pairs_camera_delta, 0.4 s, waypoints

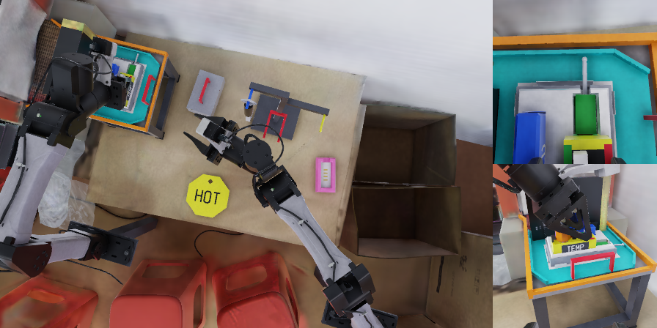R -119 -87 759, -86 -49 14, 50 -86 5, 44. L -307 -205 802, 17 -53 83, 96 27 -2, 41. Camera 1010, 0 -6 -100

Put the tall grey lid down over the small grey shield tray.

R: position x=+0 y=+0 z=+0 rotation rx=+0.1 ry=+0.0 rz=+0.0 grip=-1 | L: position x=-5 y=+12 z=-28 rotation rx=+2.2 ry=+0.7 rz=-0.1 grip=+1
